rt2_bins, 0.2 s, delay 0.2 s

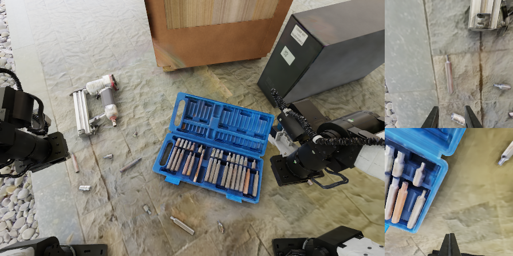R 178 -244 77, -1 2 -100, 14 -99 -2, 0. L 242 351 87, 20 9 -98, 39 -92 0, 29. Camera 56 0 566, 49 -2 -87, -2 -100 1

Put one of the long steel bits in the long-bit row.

0 134 101 131 126 128 152 168 128 128 128 128 128 128 179
